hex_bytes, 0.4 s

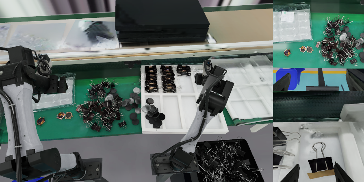R 396 842 676, -1 59 81, 100 2 -1, 56. L -347 558 392, -1 89 46, 100 -3 8, 92. Camera 877, -1 83 56, 100 2 0

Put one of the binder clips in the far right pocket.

8177695098527AB7B263D800800800800800800000
